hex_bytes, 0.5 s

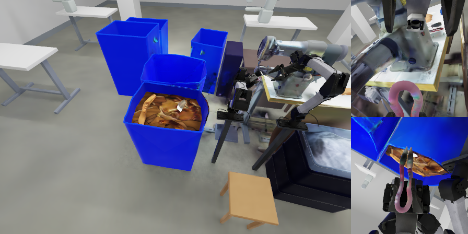R 714 680 1014, -80 58 15, 17 46 -87, 59. L 633 733 1036, 95 16 27, 19 40 -90, 22. Camera 951, 0 74 67, 100 1 0

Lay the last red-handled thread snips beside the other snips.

7C87D481E7FF7D682059F84581B82D7DE82F850D30
